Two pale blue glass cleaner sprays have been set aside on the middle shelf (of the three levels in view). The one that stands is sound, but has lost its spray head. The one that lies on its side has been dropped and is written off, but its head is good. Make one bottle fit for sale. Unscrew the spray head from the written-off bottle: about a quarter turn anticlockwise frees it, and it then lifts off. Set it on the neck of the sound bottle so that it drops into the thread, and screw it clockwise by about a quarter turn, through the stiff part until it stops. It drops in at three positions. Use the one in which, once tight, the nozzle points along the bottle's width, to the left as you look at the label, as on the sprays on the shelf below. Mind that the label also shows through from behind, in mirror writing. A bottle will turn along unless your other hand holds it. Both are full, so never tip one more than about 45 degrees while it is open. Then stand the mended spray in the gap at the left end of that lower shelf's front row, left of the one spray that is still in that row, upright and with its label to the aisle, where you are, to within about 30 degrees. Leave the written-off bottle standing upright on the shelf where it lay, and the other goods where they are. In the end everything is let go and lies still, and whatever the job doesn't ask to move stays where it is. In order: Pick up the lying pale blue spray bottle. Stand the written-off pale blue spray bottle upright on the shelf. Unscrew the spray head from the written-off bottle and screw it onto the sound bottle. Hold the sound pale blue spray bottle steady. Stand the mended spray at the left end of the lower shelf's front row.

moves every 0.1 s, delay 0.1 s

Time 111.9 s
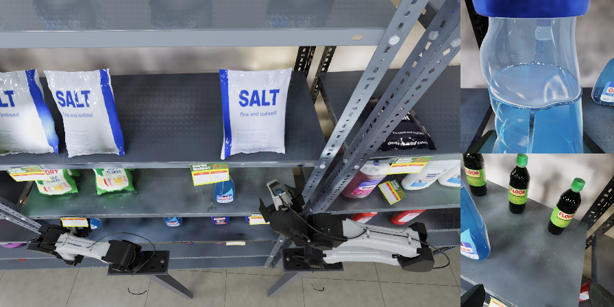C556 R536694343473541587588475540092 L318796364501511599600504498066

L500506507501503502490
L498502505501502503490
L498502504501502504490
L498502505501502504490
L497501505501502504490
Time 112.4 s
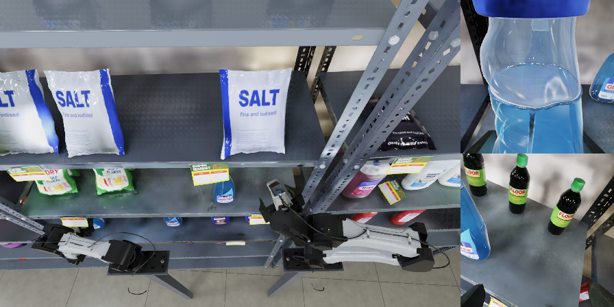C556 R536694343473541587588475540092 L319800365501512599600501499066

L498502504501502504490
L499502504501503504490
L499502505502503504490
L500505504501502504490
L502505503501502503490
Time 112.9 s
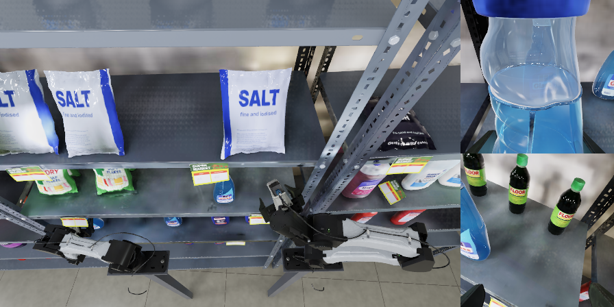C556 R536694343473541587588475540092 L318801365502512599600503498066

L502505503
L502505503
L502505503
L502505503
L502505503
L502504503
L502505503
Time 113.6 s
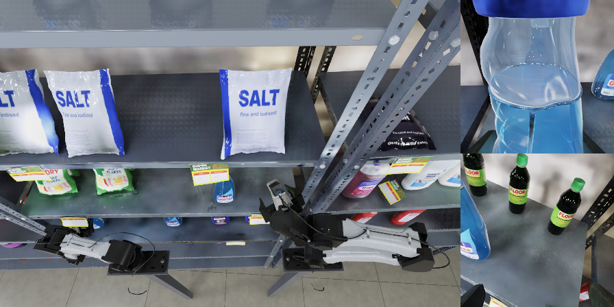C556 R536694343473541587588475540092 L318801365503511599600504497066

L502505502
L502505502
L502505502
L502505502
L502505502
L502505502
L502504502
L502504502
L502505502
L502504502
L502504502
L501505502
L502505502
L502504502
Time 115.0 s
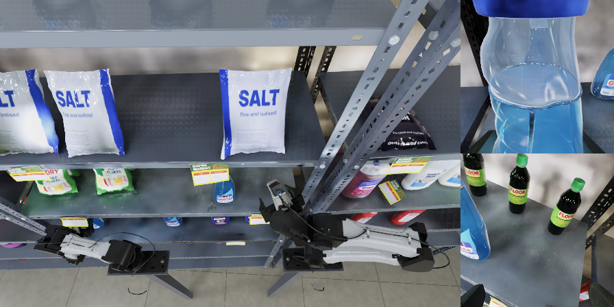C556 R536694343473541587588475540092 L318801365504510599600504496066

L502505502
L501505502
L501505502
L501504501499499501527
L501503501499499501527
L501503501499499501522
L502503501
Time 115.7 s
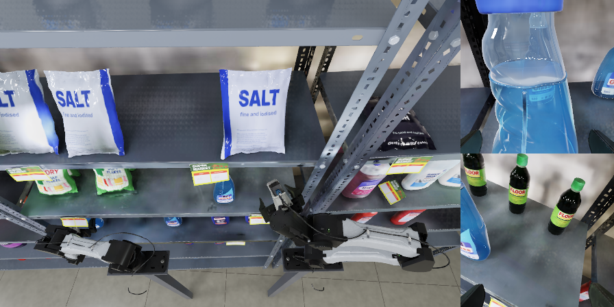C556 R536694343473541587588475540092 L318801365504510599600506496092

L500492491
L497482481
L497478473
L489470470502500504500
L488471472503500507500
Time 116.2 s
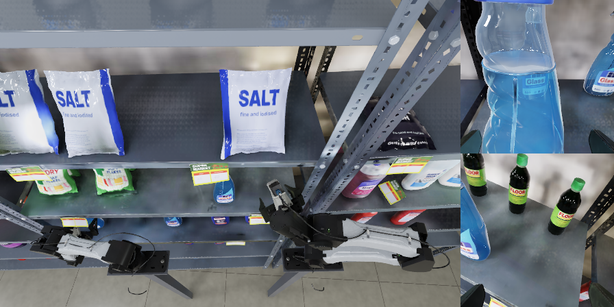C556 R536694343473541587588475540092 L319801360504513599600499496092

L492475476503501508500
L495479482502500507500
L495480485502498508500
L494482485502495505500
L494484485502494502500
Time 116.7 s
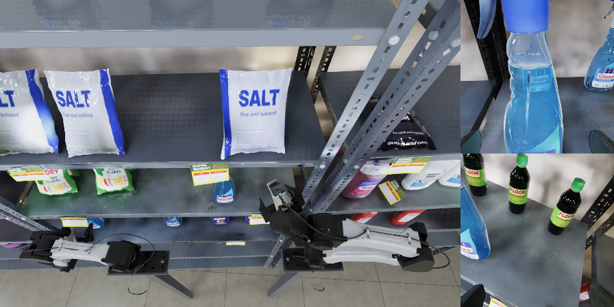C556 R536694343473541587588475540092 L319798353501512599599510498092

L495487483501492496500
L497490482501491492500
L498493485500491491500
L498496486500491489500
L499498487500492489500
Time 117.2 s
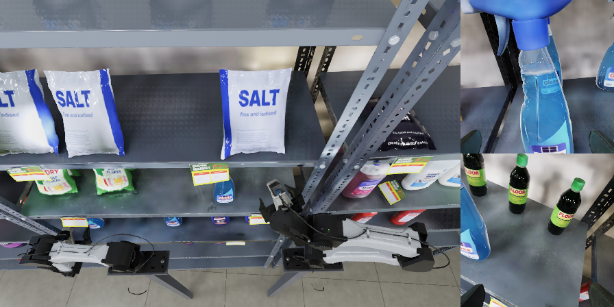C556 R536694343473541587588475540092 L317794349493509599599515505092

L500499486500491490500
L501501484500491490500
L502503486500491490500
L503504489500493490500
L504506492500495490500
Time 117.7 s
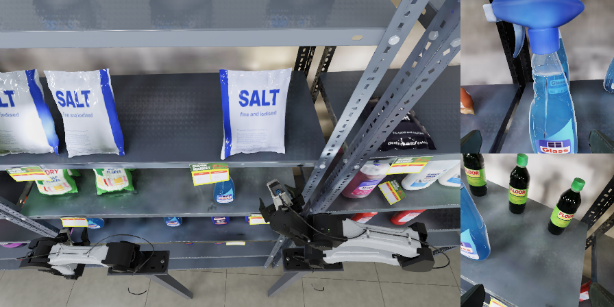C556 R536694343473541587588475540092 L316792346486509599598515512092

L506507493499496491500
L505506493499496492500
L505506493500497492500
L503504493500497494500
L503504493500497494500
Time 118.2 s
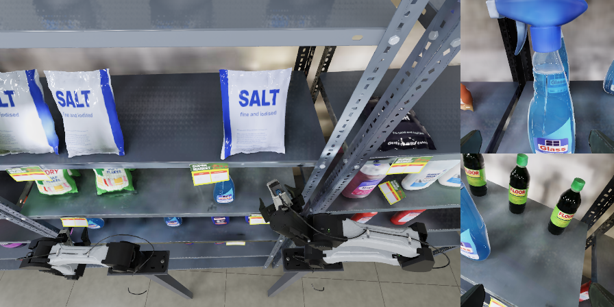C556 R536694343473541587588475540092 L316792346486509599598512513092

L503504494500497494500
L503504494500497494500
L503504494500497494500
L503504494500497494500
L504504494500497494500
L504504494500497494500
L503504496500498496500
L503503498500499497500
L503503498499499497500
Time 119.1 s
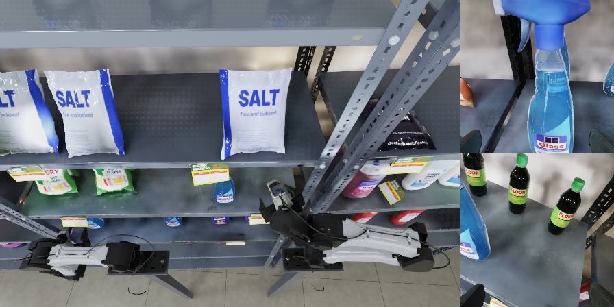C556 R536694343473541587588475540092 L316793345484510598598509515092

L503503498
L503503498
L501501498
L501501498
L501500498
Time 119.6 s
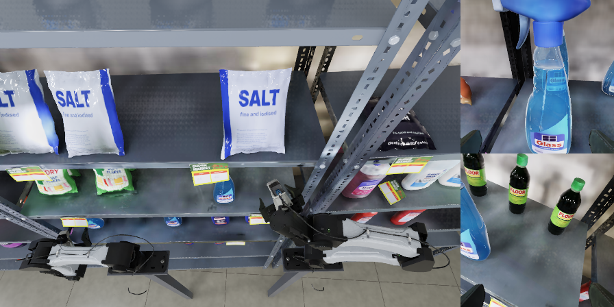C556 R536694343473541587588475540092 L317793345484510598599508515092

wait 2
L499499499
L499499499
L499498499
L499498499
L499498499
L498498499
L498498499
L498498499
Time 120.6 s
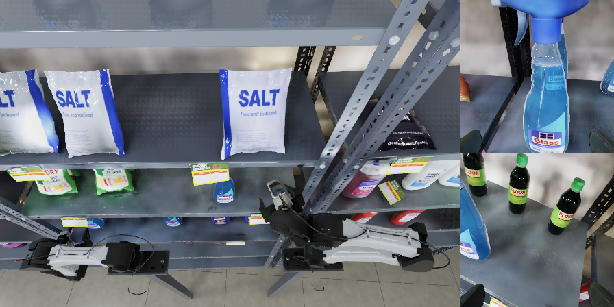C556 R536694343473541587588475540092 L318794344484511598599506516092

L498498500
L498497500
L498498500
L498498500
L498497500
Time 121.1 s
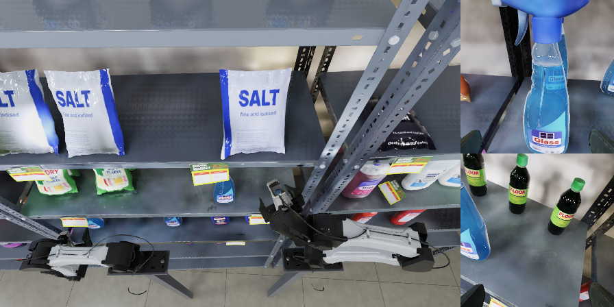C556 R536694343473541587588475540092 L318794344484511598599506516092

L498497500
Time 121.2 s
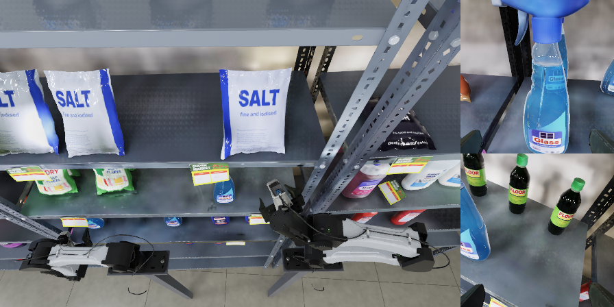C556 R536694343473541587588475540092 L318794344484511598599506516092

done
